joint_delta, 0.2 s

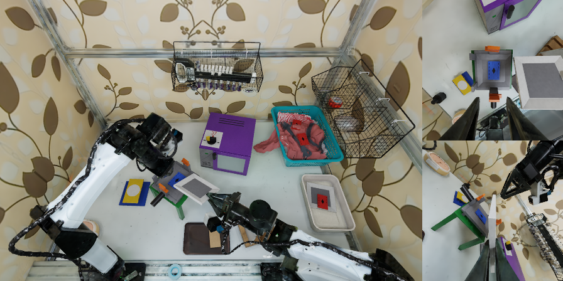R joints 55 51 19 27 -1 -59, 190 -28 227, 55 83 -7, 48 -24 85, 8. L joints -35 93 110 -91 1 2, 270 120 276, 24 -16 -96, -60 -80 -1, 41. Camera -123 -40 907, 63 1 -78, 0 -100 -1

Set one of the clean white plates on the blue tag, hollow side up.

R503590510610509498492 L500500500500500500501
